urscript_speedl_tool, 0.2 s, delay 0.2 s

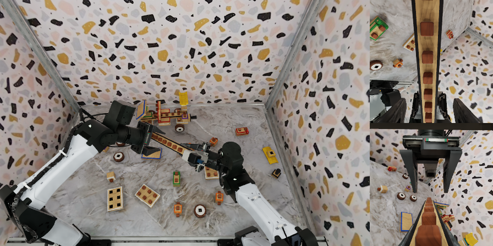R -28 629 394, -91 2 41, 31 -62 72, 31. L -111 615 422, 70 67 26, 31 -61 73, 59. Camera 907, -2 77 63, 100 3 0

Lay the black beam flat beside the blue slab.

speedl(in_tool([0.000, 0.000, 0.000, 0.00, 0.00, 0.00]), a=5) # right
rq_move(255) # right
speedl(in_tool([-0.004, 0.002, 0.052, -0.01, 0.00, 0.02]), a=5) # left
rq_move(93) # left
